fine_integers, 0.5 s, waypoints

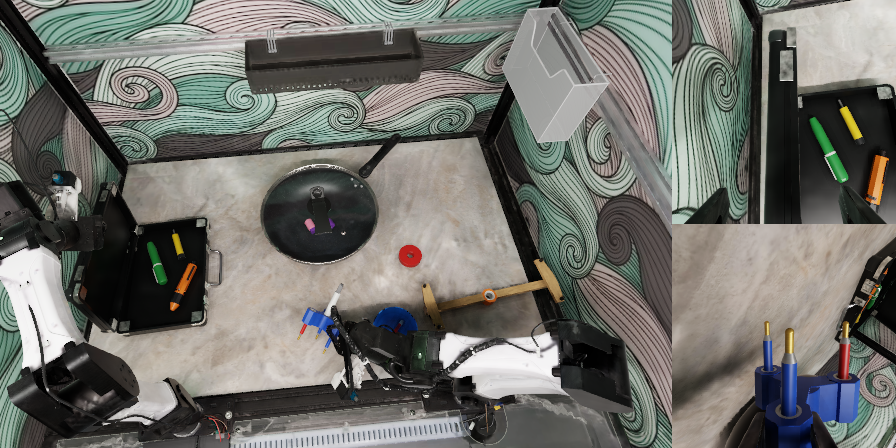R 135 -31 100, 50 61 -62, 1 71 70, 24. L 351 468 269, 63 14 -77, 0 -98 -18, 65. Camera -116 -31 968, 52 -2 -86, -9 -100 -3
13530,-3051,10000,2752,24519,10021,2376,35084,46777,26856,-28054,902,-9854,6540

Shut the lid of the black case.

13530,-3053,9984,2752,24523,10015,0,38909,47700,21916,-28127,794,-9971,6568
